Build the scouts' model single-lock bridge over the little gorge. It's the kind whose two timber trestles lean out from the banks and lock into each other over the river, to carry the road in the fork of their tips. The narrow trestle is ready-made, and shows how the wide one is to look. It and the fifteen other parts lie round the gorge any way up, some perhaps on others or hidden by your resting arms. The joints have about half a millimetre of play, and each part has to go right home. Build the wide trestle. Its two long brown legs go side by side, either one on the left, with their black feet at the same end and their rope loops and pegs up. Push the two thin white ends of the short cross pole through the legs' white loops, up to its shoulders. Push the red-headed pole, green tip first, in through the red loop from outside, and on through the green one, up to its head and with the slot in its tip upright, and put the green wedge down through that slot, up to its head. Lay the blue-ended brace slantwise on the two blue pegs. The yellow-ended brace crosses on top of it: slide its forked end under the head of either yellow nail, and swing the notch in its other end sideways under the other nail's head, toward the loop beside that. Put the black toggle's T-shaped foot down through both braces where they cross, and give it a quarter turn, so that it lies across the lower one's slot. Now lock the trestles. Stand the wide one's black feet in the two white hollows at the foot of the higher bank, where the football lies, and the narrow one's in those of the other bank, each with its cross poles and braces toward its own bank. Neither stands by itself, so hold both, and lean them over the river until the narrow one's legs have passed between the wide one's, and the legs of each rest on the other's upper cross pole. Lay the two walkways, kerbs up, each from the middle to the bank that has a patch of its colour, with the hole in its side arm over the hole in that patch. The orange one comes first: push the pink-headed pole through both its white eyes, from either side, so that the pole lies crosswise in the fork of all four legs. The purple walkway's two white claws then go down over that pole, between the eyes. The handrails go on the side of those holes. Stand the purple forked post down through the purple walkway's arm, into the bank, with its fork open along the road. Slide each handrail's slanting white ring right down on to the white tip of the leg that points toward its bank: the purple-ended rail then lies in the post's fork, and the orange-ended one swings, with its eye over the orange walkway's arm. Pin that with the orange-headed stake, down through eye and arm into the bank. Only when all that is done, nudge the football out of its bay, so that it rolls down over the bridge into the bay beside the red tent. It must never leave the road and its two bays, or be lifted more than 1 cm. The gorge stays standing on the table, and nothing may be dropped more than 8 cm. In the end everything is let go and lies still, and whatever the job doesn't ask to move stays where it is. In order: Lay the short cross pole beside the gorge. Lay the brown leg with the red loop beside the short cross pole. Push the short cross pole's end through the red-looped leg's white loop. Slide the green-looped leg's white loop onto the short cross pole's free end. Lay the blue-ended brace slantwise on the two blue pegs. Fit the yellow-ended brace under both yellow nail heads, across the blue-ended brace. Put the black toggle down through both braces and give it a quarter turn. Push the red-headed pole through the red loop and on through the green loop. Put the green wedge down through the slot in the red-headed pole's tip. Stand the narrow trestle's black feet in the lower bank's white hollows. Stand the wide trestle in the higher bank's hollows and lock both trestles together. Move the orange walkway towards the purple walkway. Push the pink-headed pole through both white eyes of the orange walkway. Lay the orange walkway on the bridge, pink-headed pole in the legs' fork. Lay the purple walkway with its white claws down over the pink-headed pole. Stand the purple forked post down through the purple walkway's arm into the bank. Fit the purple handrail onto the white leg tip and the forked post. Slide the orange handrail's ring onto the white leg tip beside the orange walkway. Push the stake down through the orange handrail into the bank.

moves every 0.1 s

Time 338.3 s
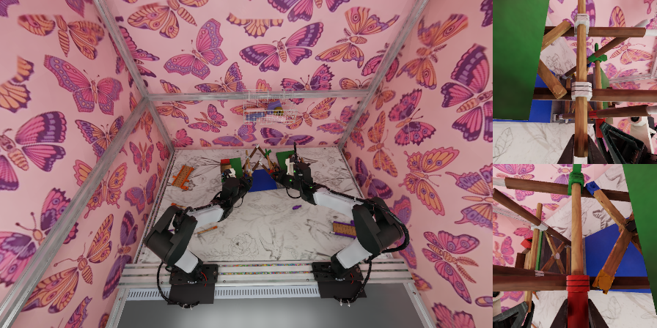C551 R528685381437544564562578507016 L504683376554527580541409503011

R502506498 L502506499
R501502499 L501504499
hold
hold
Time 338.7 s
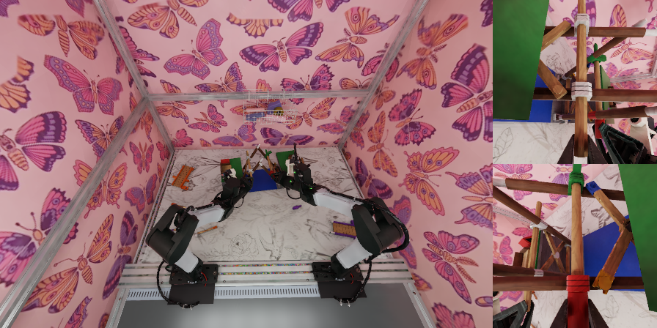C551 R529686380438544565562578507016 L505684376554527580541409503011

L499502499
L499502499
L499503499
L499503499
L499503499
L499503499
L500502499
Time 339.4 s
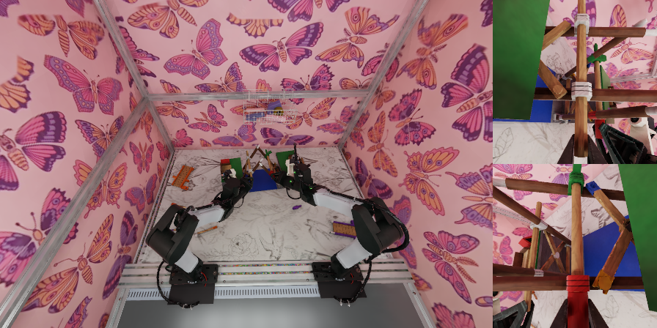C551 R529686380438544565562578507016 L505684376554527580541409503011

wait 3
R496500501500500499490 L504500501500500502490
R492499503 L507500503500500504490
R489502502501500498490 L509501503499500506490
R487504502501500497490 L510502505498500507490
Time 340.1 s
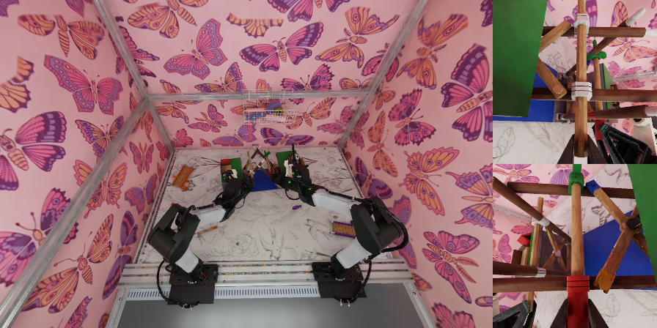C551 R527687379438545564563577507016 L506685376553528580544410502011

R487504503501501496490 L510502505498500508490
R489504504501501496490 L509504504498500508490
R489506503500501495490 L508505503498500508490
R489508503500500495490 L508505503497499508490
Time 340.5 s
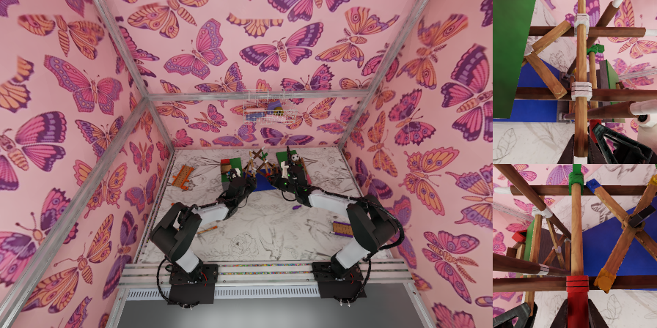C551 R523689379439546565566575508016 L509686376552532579550414502011

R492505503500500496490 L508506503497499509490
R496503503 L508507503497499509490
R498501503 L508507503497499509490
R499500503 L507508503497499509490
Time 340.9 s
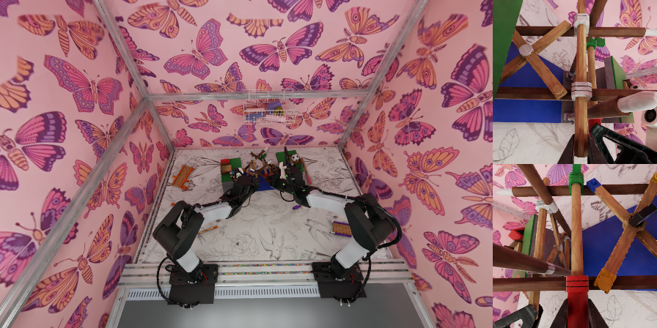C551 R522690379440547565567574508016 L512687376549537579557418503011

R499501503 L507508503497499509490
R498500503 L507509502496499509490
R499500503 L505507502497499507490
R499500503 L504508502497499507490
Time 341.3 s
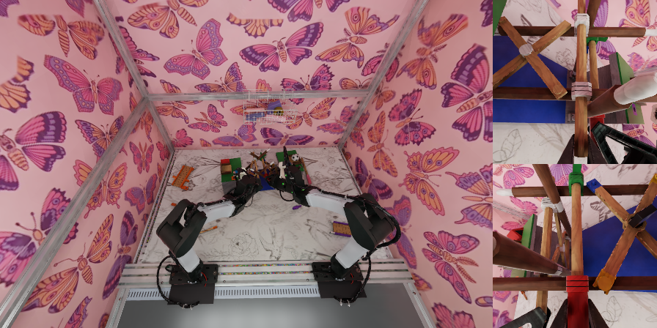C551 R522690380441548565568573508016 L514689377546540579562422504011

L504509501496500508490
L503508502496500507490
L502507501497500506490
L500506501497499504490
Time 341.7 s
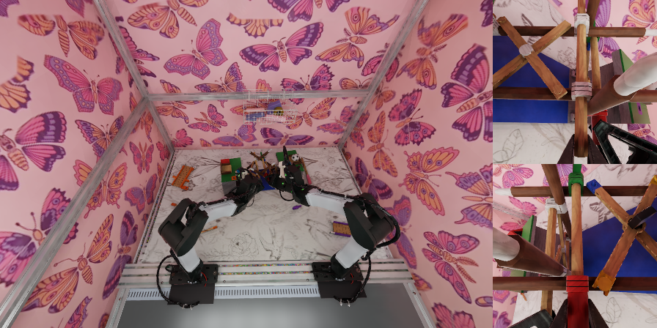C551 R522690380441548565568573508016 L515690377544542579565424504011

L500505501497499503490
L499505501497499503490
L500503501497499502490
L500503500
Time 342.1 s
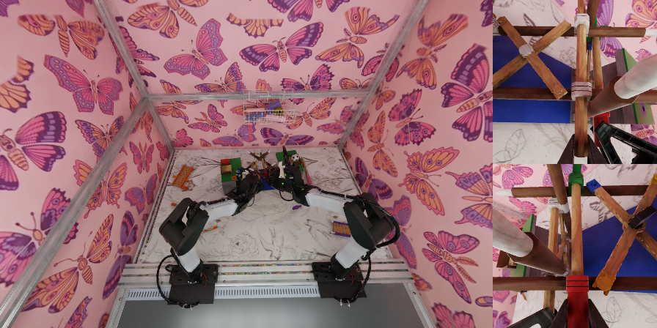C551 R522690380441548565568573508016 L515691377543544579567426505011

L499502500
hold
hold
hold
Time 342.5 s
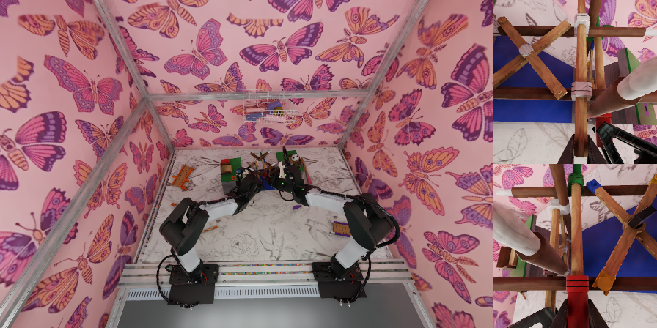C551 R522690380441548565568573508016 L515691377543545578567426506011

R501499500500501500514 L500500500500500500514
R501499500500501500512 L500500500500500500512
R501499500500500500511 L500500500500500500510
hold
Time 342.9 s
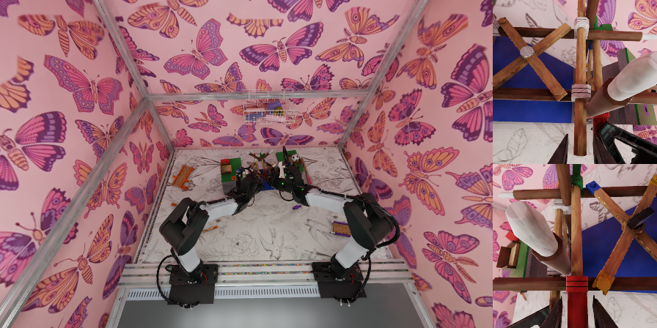C551 R522690380441548565568573508028 L515691377543545578567426506022

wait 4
R506497497500501501500 L497498495
R511494495 L494496490
R514491490 L492493485
R516489486 L489490481
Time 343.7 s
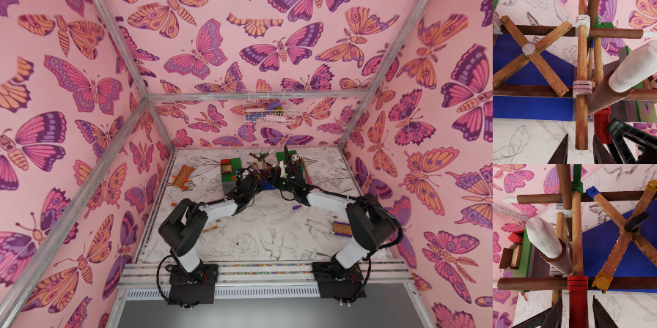C551 R524688380442548566568573508028 L514690375543546578568427506022

R512494486 L490490484
R510499485 L490491486
R510503484 L490495487
R511504484 L489497485
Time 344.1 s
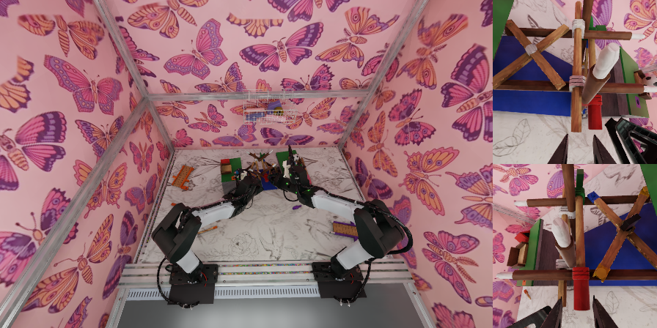C551 R526685377442547566568573508028 L513687372543545578567426506022

R510501485 L490496486
R508500486 L491495487
R508501486 L491496487
R508502485 L491497487
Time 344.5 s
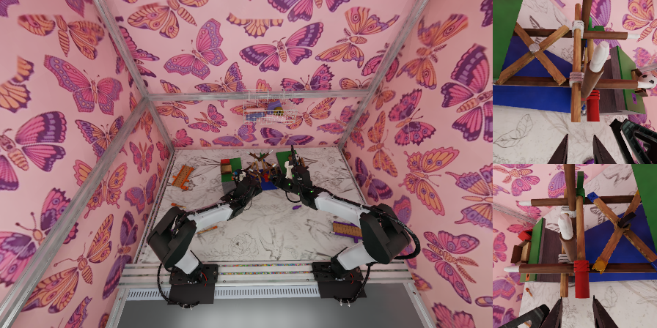C551 R528683375441547566567573508028 L511686370543545578567426506022

R507504487 L491498488
R505505489 L493499491
R504507492 L494501493
R504507492 L494502494
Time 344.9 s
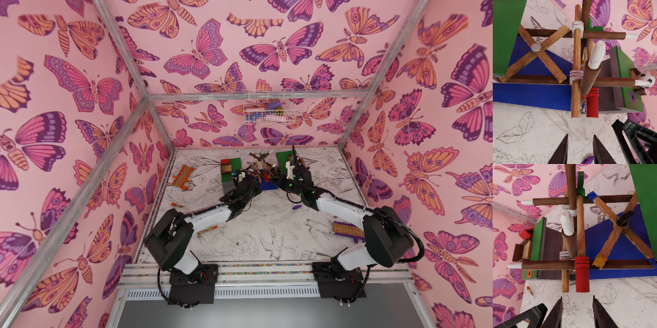C551 R528683374441547566567573508028 L511685369543545578567426506022

R504507493 L495501494
R503507493 L495501494
R503505494 L496500495
R501502497 L497499497
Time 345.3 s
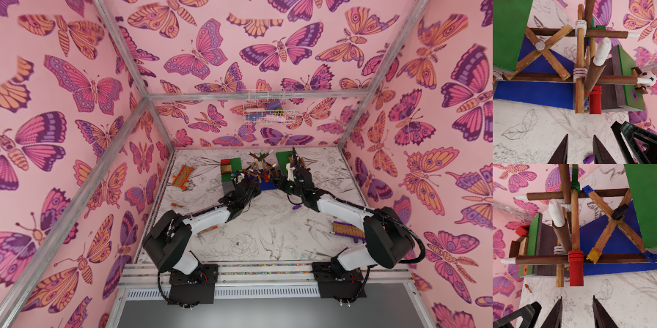C551 R529684372441548565568573507028 L510685368543546578567426506022

hold
hold
hold
hold
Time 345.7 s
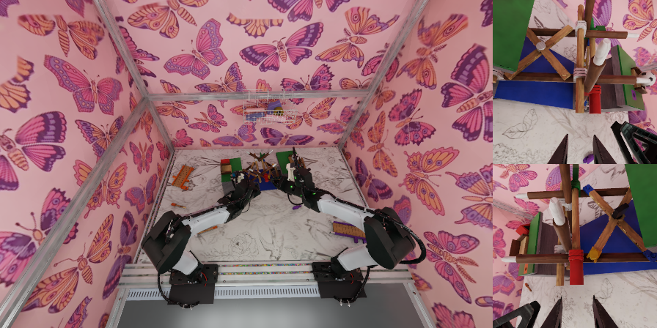C551 R529684372441548565568573507028 L510685367543545578567426506022

R514501498503501496500 L488485502501499502512
R528503495505503493500 L476470503502499505512
R547510493508504488505 L457458507502500515519
R556516493511505484505 L444452513501502523514
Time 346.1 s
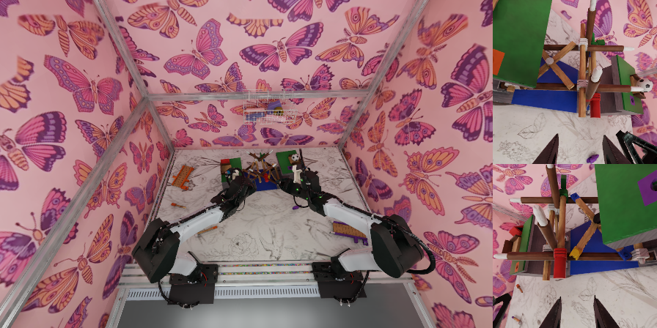C551 R539686370446549569573568509030 L501677368537547580572430507042

R563525497512506478506 L436462518497506532520
R564529500514506475500 L431481518491510539513
R564531506514506472500 L427499515484514542519
R564533510514506469500 L426506513480516542513
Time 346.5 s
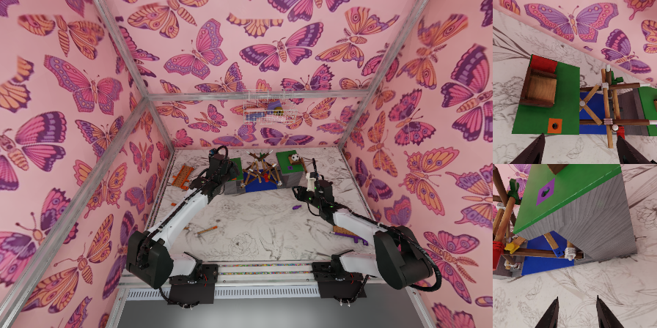C551 R561698367463553576587549508034 L476663378520558579590457509067

R563528520513506468500 L427513512477519538517
R562526528512505466500 L428517511475522534511
R555520541511505469500 L428522510474524528506
R547513550511504472500 L430525510474525524500
